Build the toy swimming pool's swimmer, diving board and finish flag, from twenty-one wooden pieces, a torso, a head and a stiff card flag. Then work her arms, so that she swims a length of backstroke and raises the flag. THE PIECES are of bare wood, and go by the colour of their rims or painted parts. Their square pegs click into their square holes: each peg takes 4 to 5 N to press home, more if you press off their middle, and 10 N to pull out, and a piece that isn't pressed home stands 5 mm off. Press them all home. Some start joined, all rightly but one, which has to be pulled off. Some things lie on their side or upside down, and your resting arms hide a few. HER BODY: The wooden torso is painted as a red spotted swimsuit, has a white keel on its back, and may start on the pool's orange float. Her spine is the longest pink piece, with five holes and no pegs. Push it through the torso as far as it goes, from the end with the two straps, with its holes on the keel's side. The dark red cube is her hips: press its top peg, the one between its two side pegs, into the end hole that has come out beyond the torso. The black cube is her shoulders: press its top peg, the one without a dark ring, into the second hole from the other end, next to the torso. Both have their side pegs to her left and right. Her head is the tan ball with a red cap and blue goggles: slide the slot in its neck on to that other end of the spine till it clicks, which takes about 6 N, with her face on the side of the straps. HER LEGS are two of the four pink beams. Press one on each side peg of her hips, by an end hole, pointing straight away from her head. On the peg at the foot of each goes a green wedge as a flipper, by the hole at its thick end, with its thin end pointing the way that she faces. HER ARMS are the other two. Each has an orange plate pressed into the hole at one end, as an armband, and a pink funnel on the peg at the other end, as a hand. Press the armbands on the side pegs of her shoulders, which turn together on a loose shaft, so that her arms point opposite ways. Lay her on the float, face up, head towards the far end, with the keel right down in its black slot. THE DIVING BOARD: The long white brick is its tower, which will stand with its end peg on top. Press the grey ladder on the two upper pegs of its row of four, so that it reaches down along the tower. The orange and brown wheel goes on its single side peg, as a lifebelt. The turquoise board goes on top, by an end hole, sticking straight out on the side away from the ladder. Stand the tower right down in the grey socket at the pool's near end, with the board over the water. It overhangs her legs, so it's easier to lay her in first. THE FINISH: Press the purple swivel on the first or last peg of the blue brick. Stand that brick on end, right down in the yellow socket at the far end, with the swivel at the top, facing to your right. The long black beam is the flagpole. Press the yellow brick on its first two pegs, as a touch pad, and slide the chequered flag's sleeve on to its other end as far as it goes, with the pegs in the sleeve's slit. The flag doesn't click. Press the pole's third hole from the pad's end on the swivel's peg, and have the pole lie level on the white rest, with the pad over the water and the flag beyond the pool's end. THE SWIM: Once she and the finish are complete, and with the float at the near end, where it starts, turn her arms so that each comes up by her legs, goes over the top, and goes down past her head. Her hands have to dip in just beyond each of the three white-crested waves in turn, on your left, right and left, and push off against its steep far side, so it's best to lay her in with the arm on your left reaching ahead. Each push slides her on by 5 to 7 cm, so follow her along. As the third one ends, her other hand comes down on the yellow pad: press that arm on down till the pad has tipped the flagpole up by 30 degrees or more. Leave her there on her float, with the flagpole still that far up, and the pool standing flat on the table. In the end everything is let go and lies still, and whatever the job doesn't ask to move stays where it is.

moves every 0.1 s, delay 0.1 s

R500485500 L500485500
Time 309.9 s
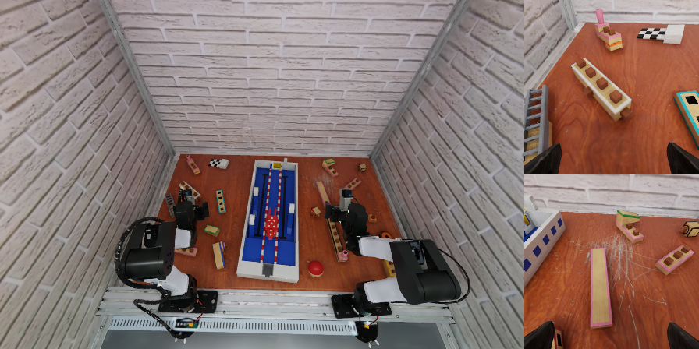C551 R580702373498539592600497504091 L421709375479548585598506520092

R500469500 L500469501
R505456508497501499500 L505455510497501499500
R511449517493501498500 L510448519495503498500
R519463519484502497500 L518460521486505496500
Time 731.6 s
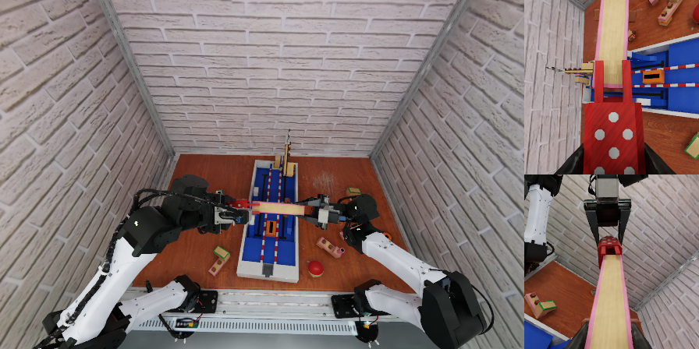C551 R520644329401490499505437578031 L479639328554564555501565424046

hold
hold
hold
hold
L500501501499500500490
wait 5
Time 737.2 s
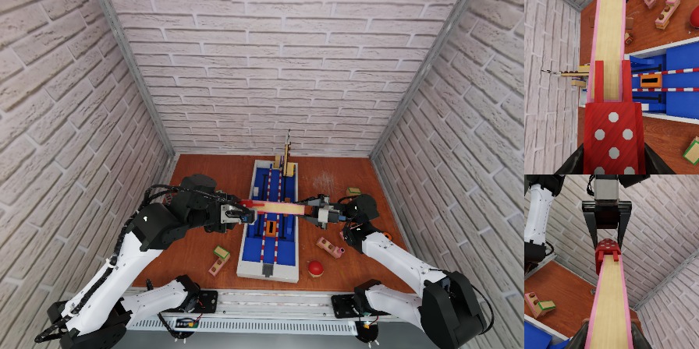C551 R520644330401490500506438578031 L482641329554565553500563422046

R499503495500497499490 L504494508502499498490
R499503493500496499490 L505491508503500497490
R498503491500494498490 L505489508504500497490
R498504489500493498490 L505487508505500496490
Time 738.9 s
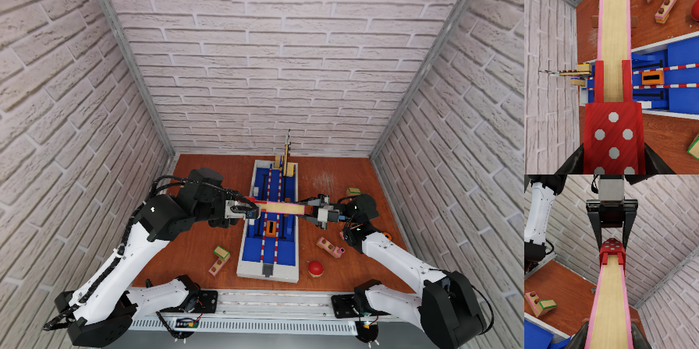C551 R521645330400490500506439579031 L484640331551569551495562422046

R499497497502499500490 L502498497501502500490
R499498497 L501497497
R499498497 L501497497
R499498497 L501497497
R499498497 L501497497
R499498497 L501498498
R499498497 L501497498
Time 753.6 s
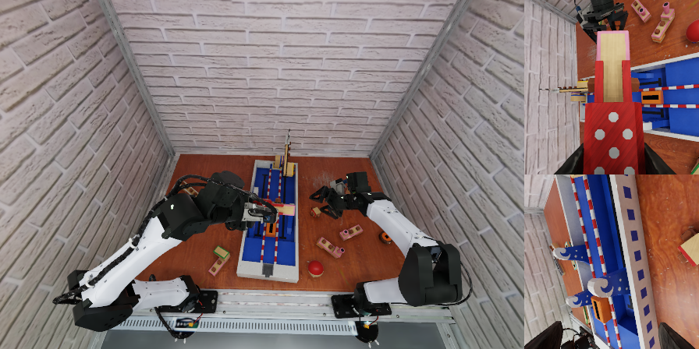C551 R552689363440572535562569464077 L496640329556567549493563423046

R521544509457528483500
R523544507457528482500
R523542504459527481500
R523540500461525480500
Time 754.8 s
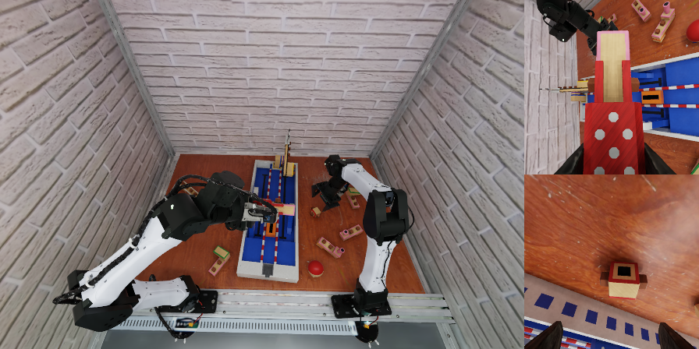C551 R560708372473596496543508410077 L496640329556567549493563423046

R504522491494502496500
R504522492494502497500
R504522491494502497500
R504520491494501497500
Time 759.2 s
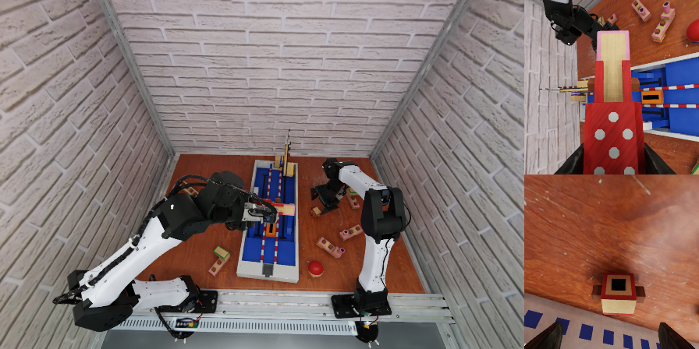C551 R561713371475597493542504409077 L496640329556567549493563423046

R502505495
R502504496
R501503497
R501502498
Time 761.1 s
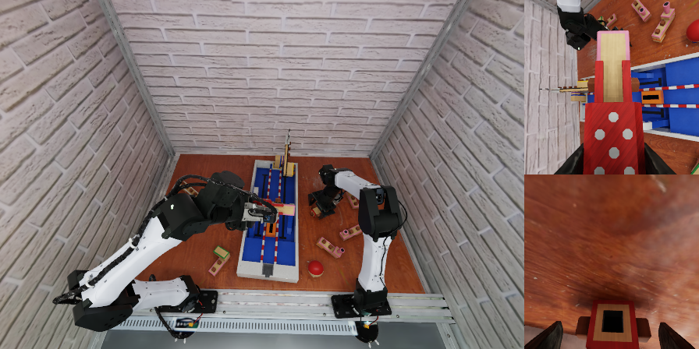C551 R559722370475597492542504409077 L496640329556567549493563423046

R501505498
R501504498
R501504498
R501504498
R501504498
R501504498
R501504498
R501504498
R501504498
R500504498
R500502499
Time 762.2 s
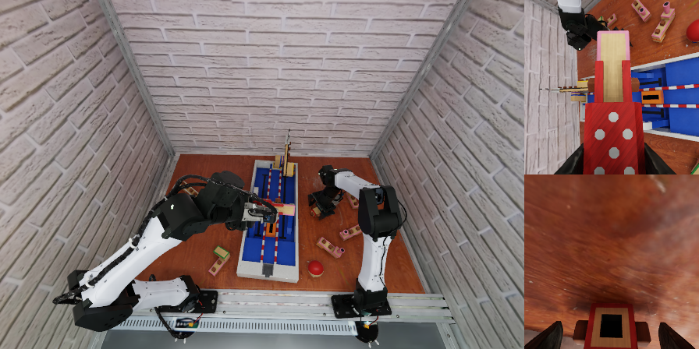C551 R559723369476597491542503409077 L496640329556567549493563423046

hold
hold
hold
R500500500500500500460
R500500500500500500460
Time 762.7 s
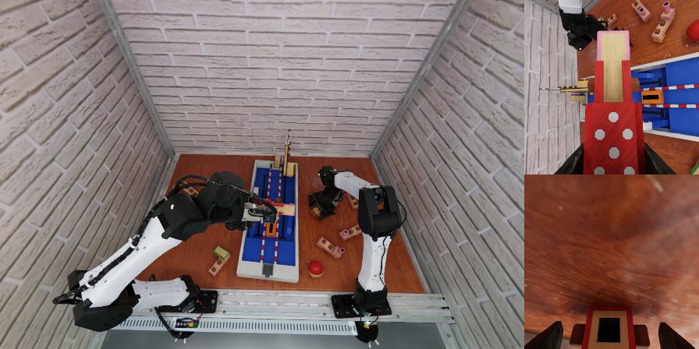C551 R559723369476597491542502409060 L496640329556567549493563423046

R500500500500500500460
R500500500500500500460
R500500500500500500460
R500500500500500500460
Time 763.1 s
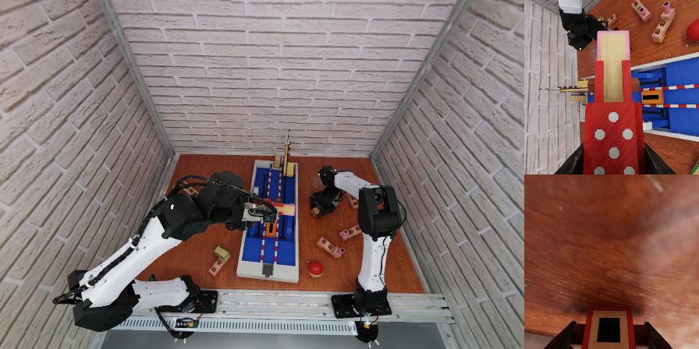C551 R559723369476597491542502409053 L496640329556567549493563423046

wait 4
R500486500 L501498499498498494490
R500473500 L503496499495496488490
R500468499 L505493498492493479490
R499466501503500501490 L507486496490492471490
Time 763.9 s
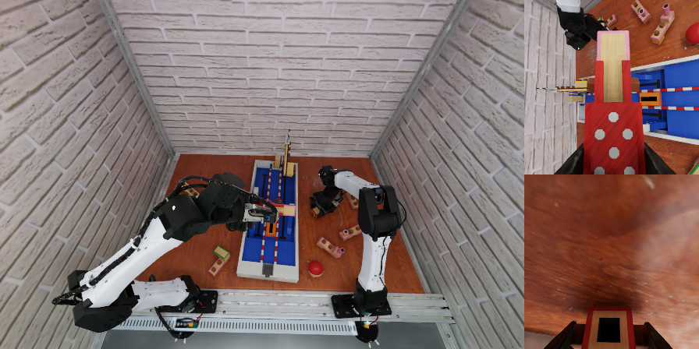C551 R559721369476597490542501409053 L497642329558566548498560420046

R498469499504500502490 L508480497490491466490
R498469499506500502490 L511476497490491464490
R496465497510500504490 L513475498490491463490
R494463495513500506490 L513475499489491462490
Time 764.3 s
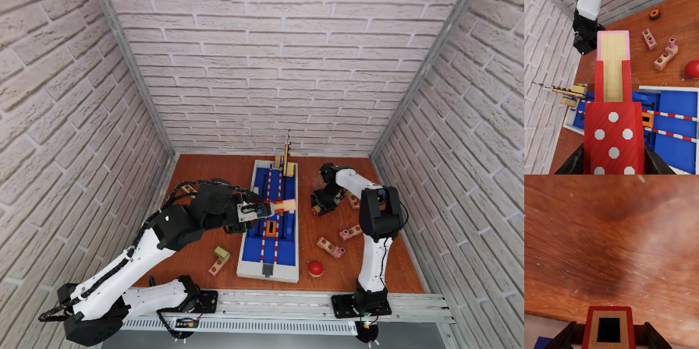C551 R559717369476597492542503409053 L498640328570553548522548415046

R489454490521499510490 L512474499489490462490
R484445491530499514490 L511471500489490462490
R479437490537499518490 L511469500490490461490
R475432494542499520490 L510468500490490461490
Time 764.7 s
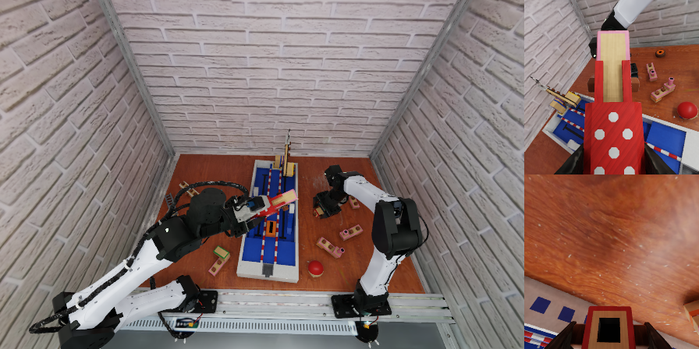C551 R558706360469595509541522411053 L500639327578537550543526414046

R474431498544499521490 L508468500490489461490
R474431500544499521490 L506467502491488461490
R474430499544498521490 L504466503491487461490
R475428498545498521490 L502466505491486460490
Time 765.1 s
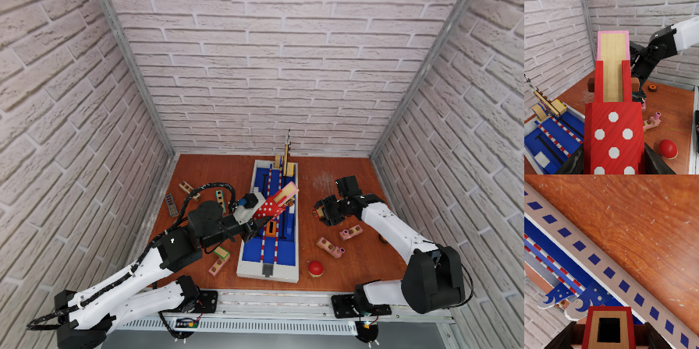C551 R552691354455579542535559427053 L504637325582519553554500416046

R475426496545498522490 L500465506490485460490
R476423495545498522490 L498465506490485459490
R477420494546499522490 L496464506490484459490
R480417492547499522490 L495466507490484459490
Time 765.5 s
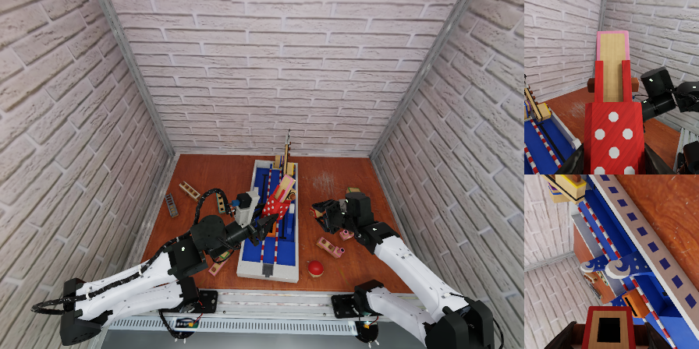C551 R545677348442550565524586455053 L507633324579501561558472424046

R483415490547501522490 L494469508489484460490
R485412489547502523490 L493472508488484461490
R487410487548502524490 L491473507488485461490
R490408484548503524490 L490475506489485461490
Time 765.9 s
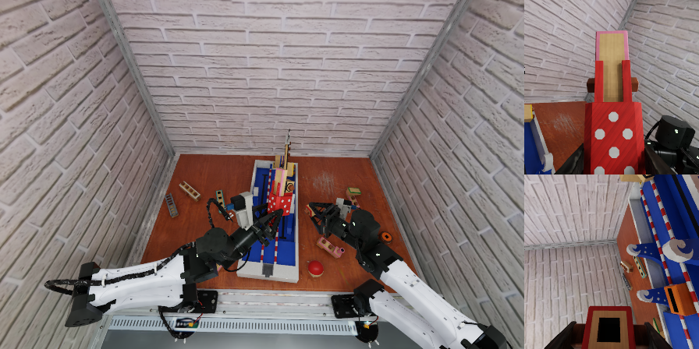C551 R537662342434515574511599490053 L509629325569485571554445436046

R494408482547504525490 L489478506490486465490
R497407479548504525490 L489481505490487468490
R503414480544505523490 L489483505492490474490
R506422481539505521490 L491485505493492478490
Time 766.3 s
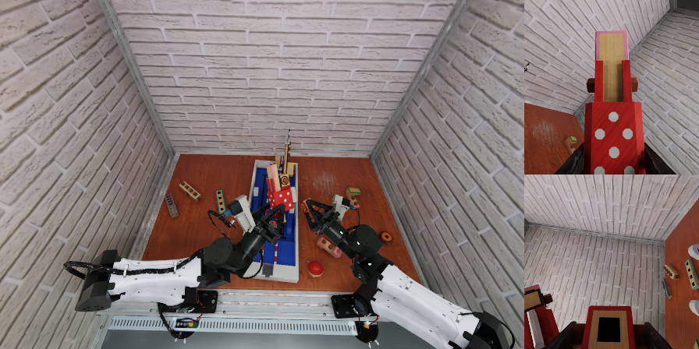C551 R531646338434478572494597524053 L510626325555476580543426448046

R508433480532505518490 L494487506495494483490
R508440479528504516490 L498488505497495486490
R508449479523503513490 L502488504498497490490
R507459482519503511490 L504488504499498492490
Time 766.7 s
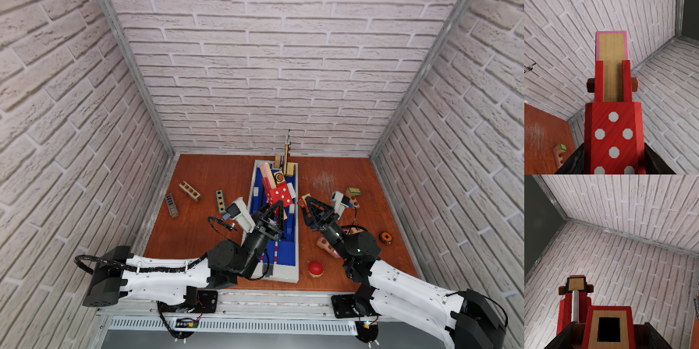C551 R528636335438459566486589543053 L509626327547474584536419455046

R505466484515503509490 L505488504500500494490
R504471485512503508490 L506489504500500496490
R504474487510503506490 L507491504
R506474489509503506490 L507491503
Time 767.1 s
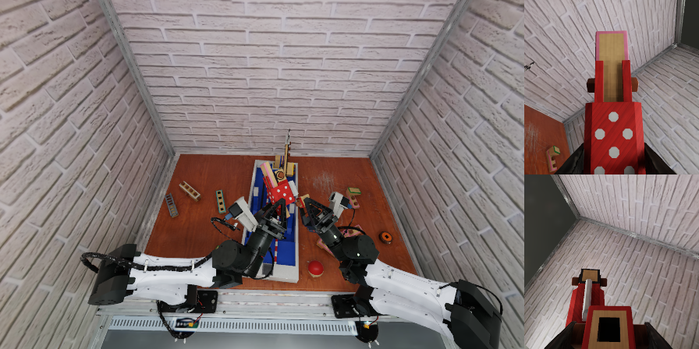C551 R526634332439453564484587547053 L511624328545473585533417456046

R506475491509503506490 L506493503
R505476491508503506490 L505493504
R506476491508502506490 L504493503
R509474492508502506490 L503492503
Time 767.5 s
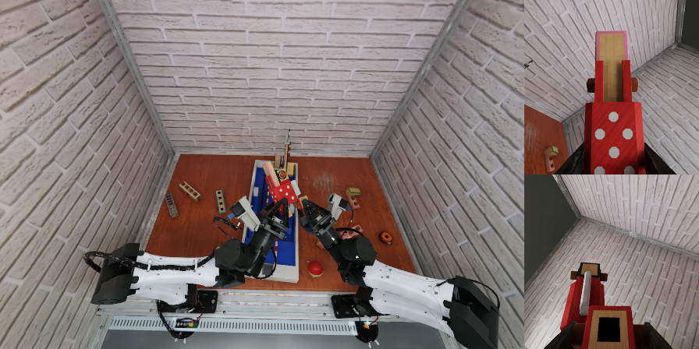C551 R525634332439454565485587548053 L512625328545473585533416456046

R510474493508502506490 L503492502
R510474493508502506490 L503492502
R510474493508501506490 L503493502
R510474493508501506490 L502493502
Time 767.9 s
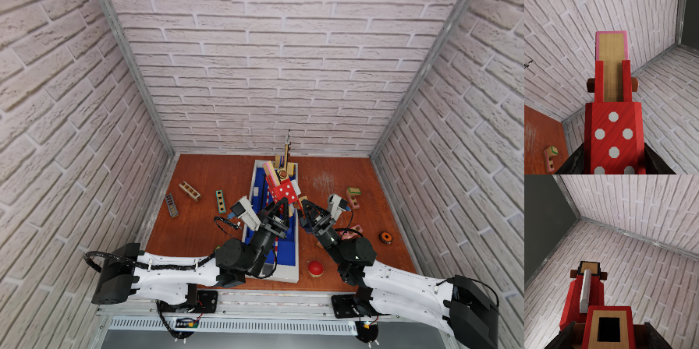C551 R525634332440454565485586548053 L512624328545473585532416456046

R509474492508501506490 L502493501
R509474492508501506490 L502493501
R509474492508501506490 L502493501
R509474492508501506490 L502493501
R509474492508501506490 L502493501
R509475493508500506490 L503494501
R507479494506500506490 L503496501
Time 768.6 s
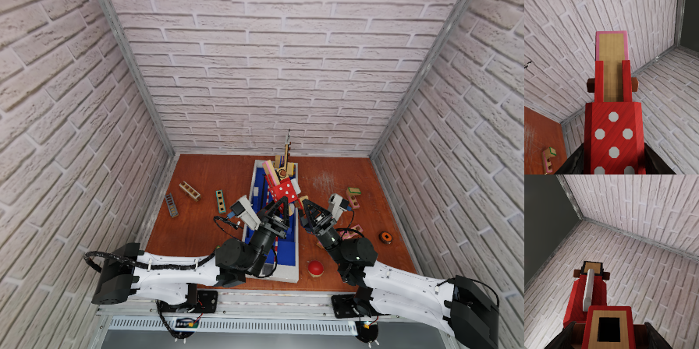C551 R526631331442449564483584551053 L512623329544472585531416456046

R504488497504500503490 L504500500
R501495498 L504502500
R500497499 L504502500
R500497499 L504501500
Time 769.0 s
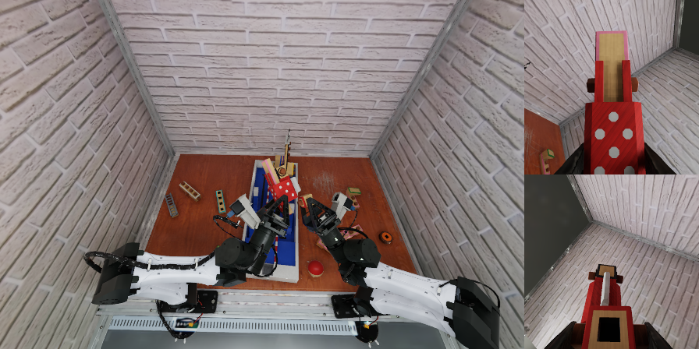C551 R527628330444446563482582554053 L512622329544471585531416456046

R500497499 L504501499
R500497499 L504501499
R500497499 L504501499
R500498499 L504501499
R500498499 L504501499
L504501499
L504501499
L503501499
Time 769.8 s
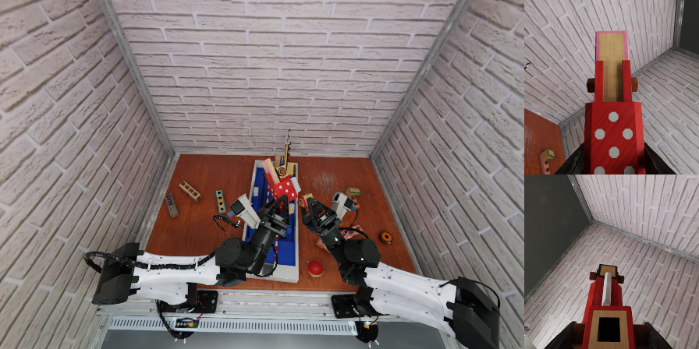C551 R527628330444446563482582554053 L512622329544472585531416456046

L502501500
hold
hold
hold
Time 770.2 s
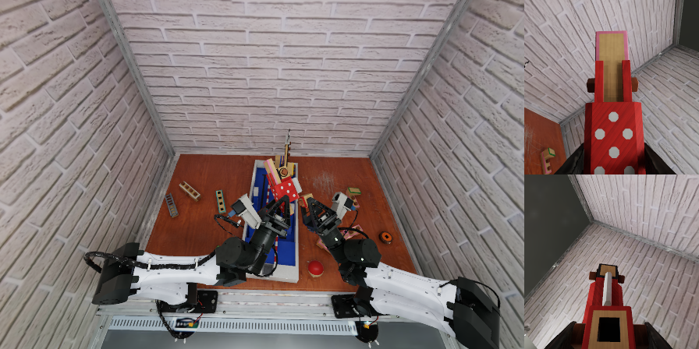C551 R527628330444446562481582554053 L513623329545472585532416455046

hold
hold
hold
R496500496499500501490
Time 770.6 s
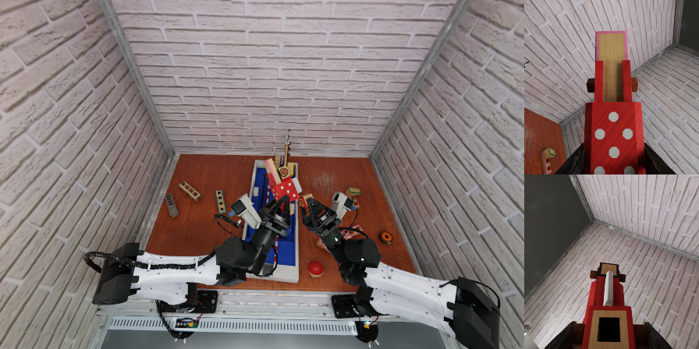C551 R527628330443446562481582554053 L513623329545472585532416455046

R493499493
R494499494
R495500497
R495503500498503500490
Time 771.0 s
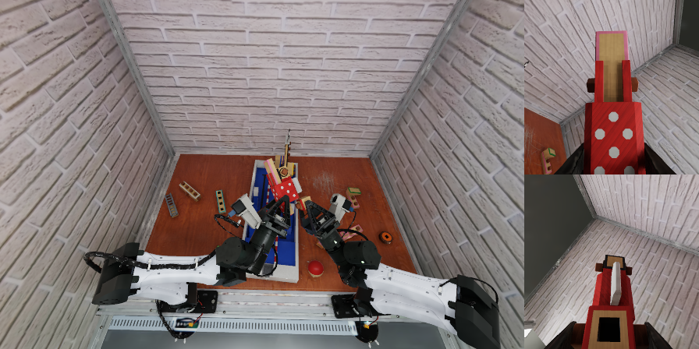C551 R525626327442445560479581555053 L513623329545472585532416455046

R493503500498502500490
R493504500498502500490
R493503500498503500490
R493503499498503500490
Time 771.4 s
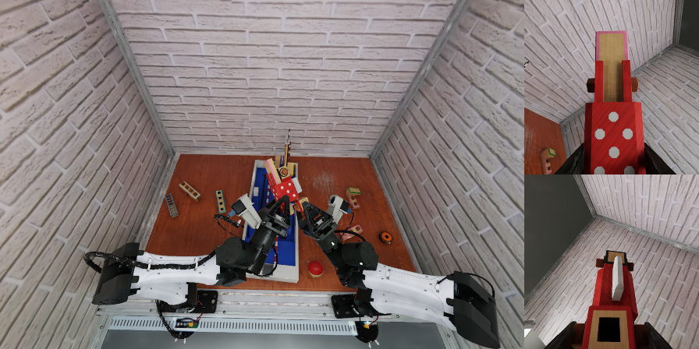C551 R523627325442445560479581554053 L513623329545472585532416455046

R495503501498503500490
R498503503498503500490
R499503504498503500490
R499504503
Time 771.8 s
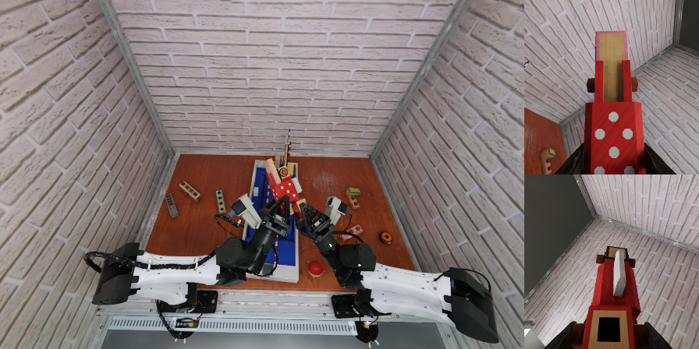C551 R522626325443445560479581554053 L513623329545472585532416455046

R499504503
R498505503
R498505503
R498505503
R498505503
R498505503
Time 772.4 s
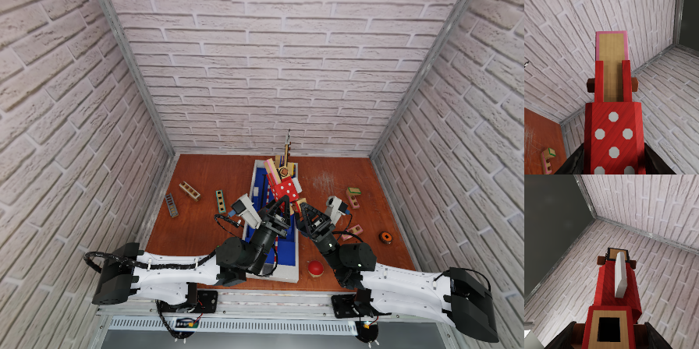C551 R522626325443445561479581554053 L513623329545472585532416455046

R499504502
R499503501
R499503501
R499503501
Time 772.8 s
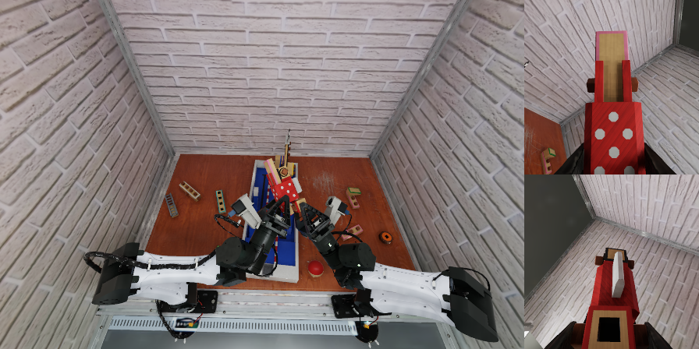C551 R522626325443445561480582554053 L513623329545472585532416455046

R499503502
R499503502
R499503501
R499503501
R499503501
R499502501
R499503501
R499503501
R499503501
R499503501
R499503501
R499503501
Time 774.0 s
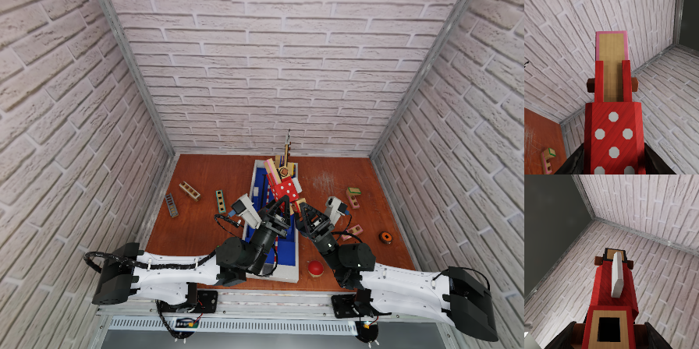C551 R521627325444446562480582554053 L513623329545472585532417455046

R499502501
R499502501
R499502501
R499502501
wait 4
R499500502
R498499503
R498498504
R498496504
R497496503 L501501500
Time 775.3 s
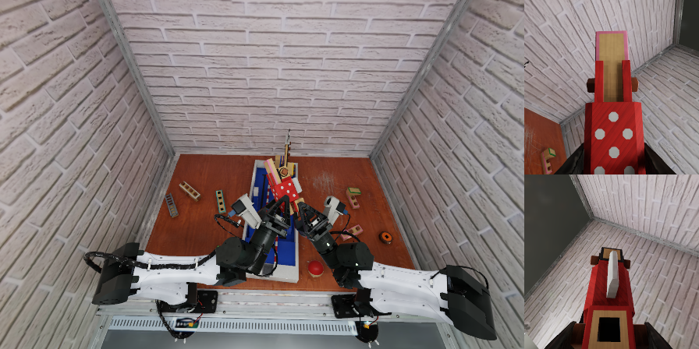C551 R520627326443446562480582554053 L513623329545472585532417455046

R495496502500498500490
R493498500 L502502500
R491500498501497499490 L504504499500501502490
R490501496501496498490 L505506499500501503490
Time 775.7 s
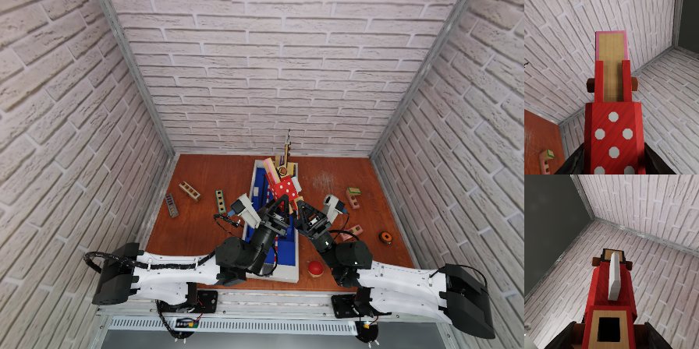C551 R520626327444445562480582554053 L512622329544471585531416455046

R490503495501495497490 L507507499500502504490
R490503494501495497490 L507507499500502504490
R489503494501495497490 L508508498500502504490
R489503494501495497490 L508508498500502504490
